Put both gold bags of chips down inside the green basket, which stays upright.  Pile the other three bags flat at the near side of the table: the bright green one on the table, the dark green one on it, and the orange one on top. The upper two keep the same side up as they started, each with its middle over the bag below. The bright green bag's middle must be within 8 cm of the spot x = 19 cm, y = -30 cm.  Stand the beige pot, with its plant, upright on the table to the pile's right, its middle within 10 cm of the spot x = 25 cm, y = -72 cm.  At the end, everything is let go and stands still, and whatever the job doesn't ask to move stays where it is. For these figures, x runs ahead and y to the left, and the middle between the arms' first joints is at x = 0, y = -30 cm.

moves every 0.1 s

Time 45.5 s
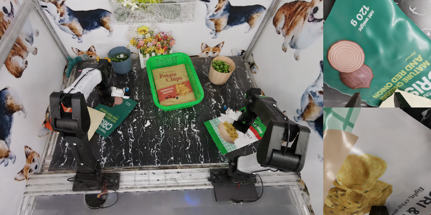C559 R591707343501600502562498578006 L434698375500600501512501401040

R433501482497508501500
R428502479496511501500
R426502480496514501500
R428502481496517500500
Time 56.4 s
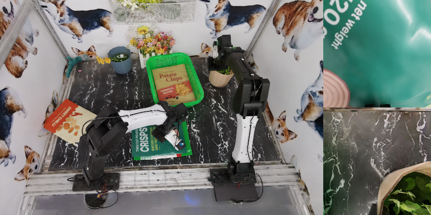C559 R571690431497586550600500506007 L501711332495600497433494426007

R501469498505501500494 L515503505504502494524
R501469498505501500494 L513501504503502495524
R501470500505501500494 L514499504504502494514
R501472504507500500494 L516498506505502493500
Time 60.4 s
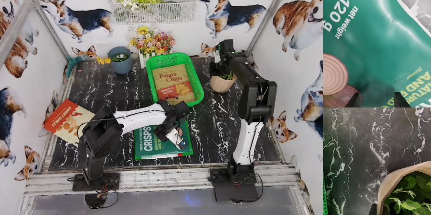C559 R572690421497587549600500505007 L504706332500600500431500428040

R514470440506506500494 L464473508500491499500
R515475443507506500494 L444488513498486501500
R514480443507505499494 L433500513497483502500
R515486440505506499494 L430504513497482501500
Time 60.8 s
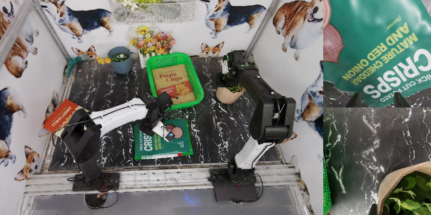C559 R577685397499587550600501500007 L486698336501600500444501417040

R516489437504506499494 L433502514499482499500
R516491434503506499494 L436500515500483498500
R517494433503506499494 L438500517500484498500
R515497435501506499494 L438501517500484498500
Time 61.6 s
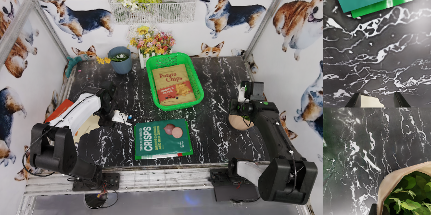C559 R587685361507585553599500487007 L442697344503600501485502401040

R499526482497499500494 L436502514499486498500
R499522491 L436502515499487498500
R499518497 L436502517498487498500
R498515498 L435503519498487498500
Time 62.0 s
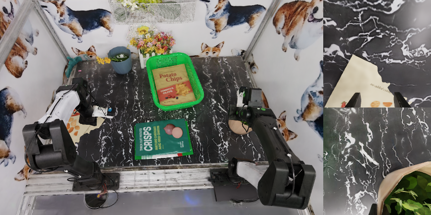C559 R588691358508585553599499486007 L416696349504600503509502400040

R497515496498498502494 L435503518498486498500
R496513493496498503536 L436503516498486498500
R495512492495498503536 L437503516498486497500
R494512491495498503524 L445505514498489497500
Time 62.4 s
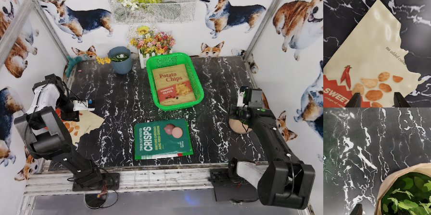C559 R589690359509583555599498486041 L397695353504600504526503403040

R493513490494498503500 L453506511498490497500
R494513489494498503500 L469507507497494497500
R494514489494498503500 L479506505497496497500
R494514489494498503500 L489507503497498497500
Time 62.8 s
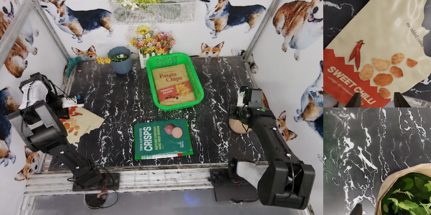C559 R588691359509583555599499486041 L383695356503600504536503407040

R494513489494498503500 L495507501497499497500
R496511491495499502500 L498508500498500497500
R497508493496499501500 L498508501498500497500
R498506495497499501500 L498508501498500497500
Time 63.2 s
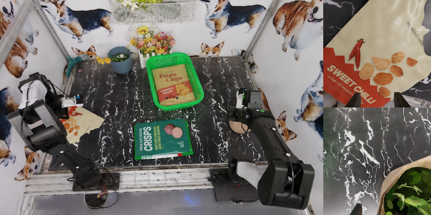C559 R587693357507585552599500487041 L383695356504600504536502407040

R500503496 L498508501498500497500
R500501498 L498507501
L499504501
hold
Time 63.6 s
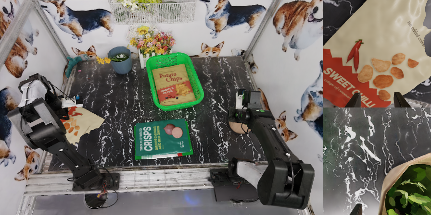C559 R587694356506586551599500488041 L382697356506600502536500407040

hold
hold
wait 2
R500492501 L500509499
R500485501 L500518498
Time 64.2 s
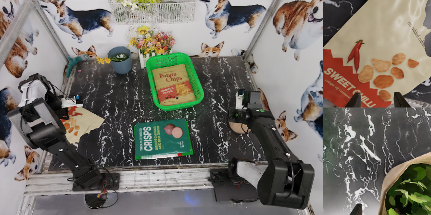C559 R587694356506587550599500488041 L382697357507600502536500407040

R501466500 L500534497
R501449501 L500547496
R500442495502500499540 L499548498
R498446486501500499540 L497542503
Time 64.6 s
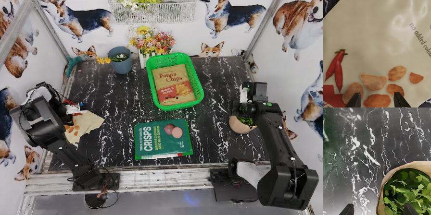C559 R587680357506585552599500488071 L384710354509600499536496407040

R497463480498500500532 L495531506504500503500
R498475479497501500512 L495525506504500503500
R499487485497501500506 L497517504503500502500
R500492490 L498512503
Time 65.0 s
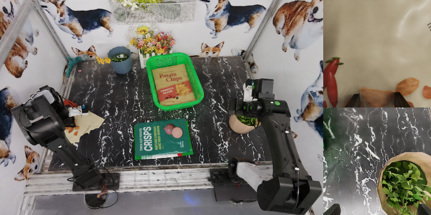C559 R587673353506587550599500488092 L383715355508600501536498407040

R501493496 L499511501
R501491499 L499510501
R501490501503500499500 L499510500500500501480
R501490501503501499500 L500509499500500501480
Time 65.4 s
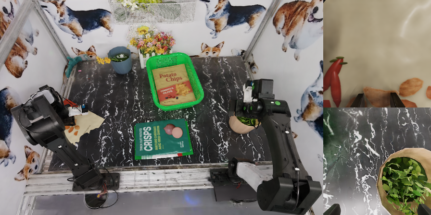C559 R587673352506587548599500488092 L383715356507600503536500407026

R501491501503501499500 L500509498499500501475
R501494501 L501508496499500501485
R501497501 L501507496498500500494
L501506496
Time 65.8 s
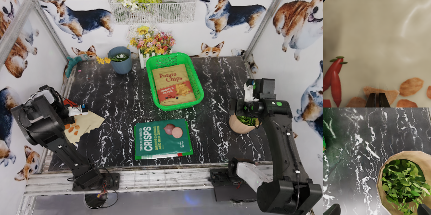C559 R587671352506586551599500488092 L383715356507600503536500407006

L501504496
L500501497
L500500497499500501507
L500499497
L500499497
L500499497
L500499497
L500499497
L500499497
L500499497
L500499497
L500499497
L500499497
L500499497
L501499497
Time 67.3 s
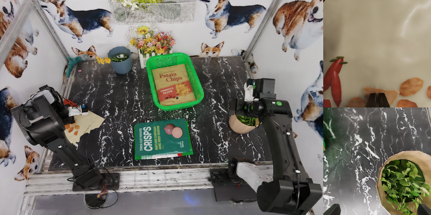C559 R587671352506586550599500488092 L383715356507600503536500407005

L501499498
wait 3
L500491499
L500483499
L506469499
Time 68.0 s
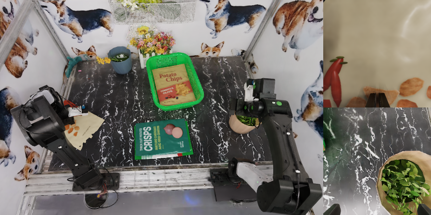C559 R587671352506586550599500488092 L383714354507600500536498407005

L511457501501499500500
L526455502503496500500
L541459500504493500500
L559472495503490499500
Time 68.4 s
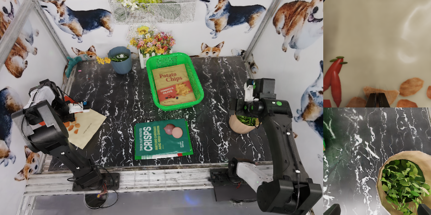C559 R587671352506586550599500488092 L391702352504600501537499407005

L568484489502488498500
L573491488502485497500
L573492490503483498500
L574492492503481498500
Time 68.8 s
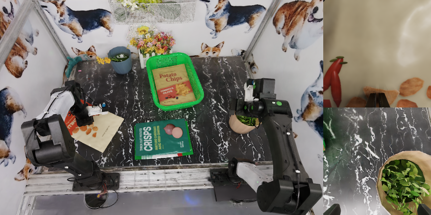C559 R587671352506586550599500488092 L415700346504600499543498410005

L574492493504479498500
L574493492504478497500
L575494492503477497500
L575493493503477497500
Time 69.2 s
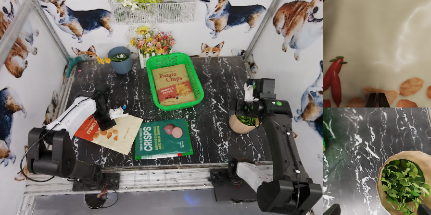C559 R587671352506586550599500488092 L440699341503600500551498414005

L576494493503476497500
L577493493504476497500
L579493496504475496500
L581493500504475496500
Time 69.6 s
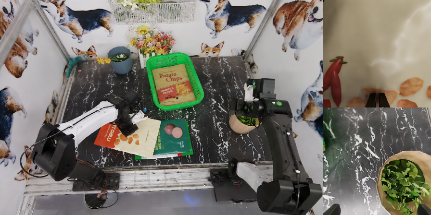C559 R587671352506586550599500488092 L461698335502600501560499420005

L583495500503475495500
L580497500503476495500
L577497500503477495500
L563503502503480495500
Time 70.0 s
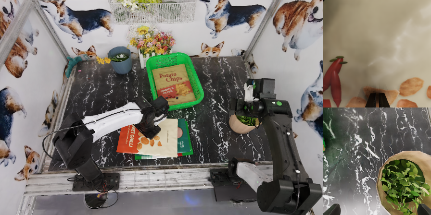C559 R587671352506586550599500488092 L487698331502600502573500432005

L552509503503483495500
L534517505503486496500
L527521508503490496500
L521520510503493495500
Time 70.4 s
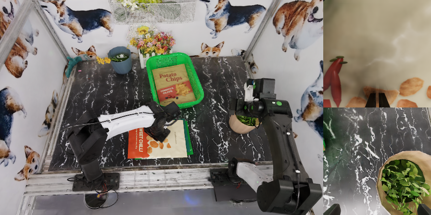C559 R587671352506586550599500488092 L495703329501600502580501439005

L517521509503495495500
L514517508502497496500
L513512507502498496500
L513506508502498496525
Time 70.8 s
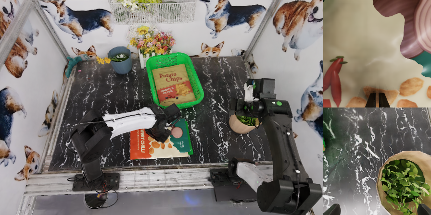C559 R587671352506586550599500488092 L496707330502600503581500441011

L511503506502498497525
L510503506502498497514
L510503505501498497500
L510503505501499497500
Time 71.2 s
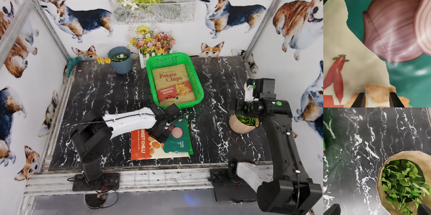C559 R587671352506586550599500488092 L496707331502600503581500442030

L510503505501499497500
L510503505501499497500
L509503504
L508501504
L506499503
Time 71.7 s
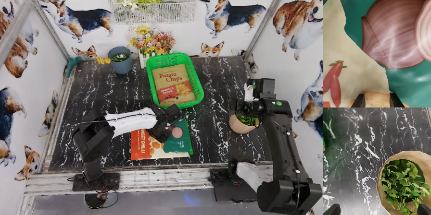C559 R587671352506586550599500488092 L497708331502600504582500442030

L506498502
L504498502
L503498501
hold
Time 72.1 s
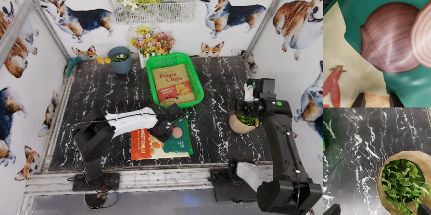C559 R587671352506586550599500488092 L498708332504600505582500443030

hold
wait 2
L499493499
L499486499
L497470498
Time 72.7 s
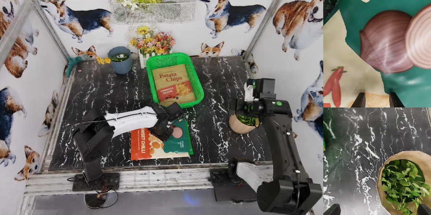C559 R587671352506586550599500488092 L499707333505600505582499443030

L493457496
L480451486500500501540
L467449478500500500540
L458457472500500501540
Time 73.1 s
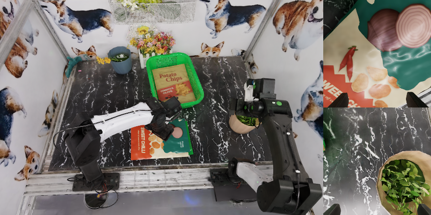C559 R587671352506586550599500488092 L497692331507600506582498443074

L455468469499500502524
L461483473498500504514
L469491479498500504500
L480496487498500503500
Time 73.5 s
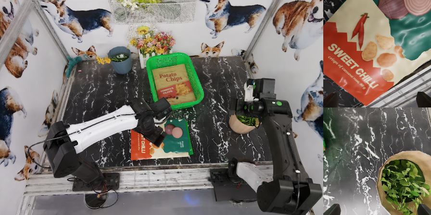C559 R587671352506586550599500488092 L487685324505600506582499443092

L487498491
L491499493
L492499494
L493499495
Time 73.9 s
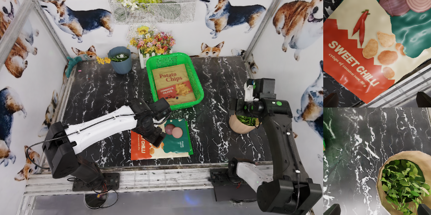C559 R587671352506586550599500488092 L486685323505600505582499443092

L493498495
L494498496
L496498497
L498500498
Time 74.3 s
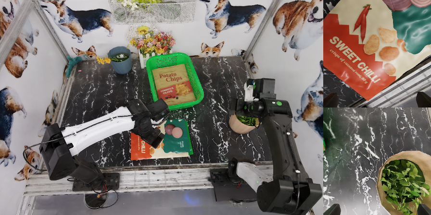C559 R587671352506586550599500488092 L485685322505600505582499443092

hold
hold
hold
hold
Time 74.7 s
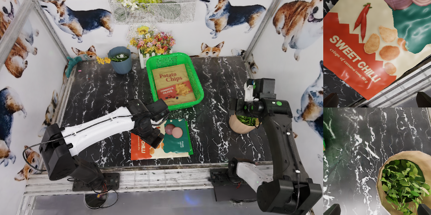C559 R587671352506586550599500488092 L485685322504600505582499443092

hold
hold
hold
hold
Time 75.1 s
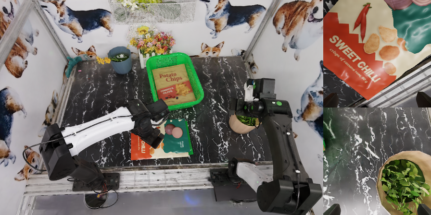C559 R587671352506586550599500488092 L485685322504600505582499443092

hold
hold
hold
hold
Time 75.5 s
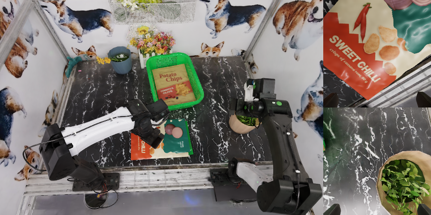C559 R587671352506586550599500488092 L485685322504600505582499443092

done
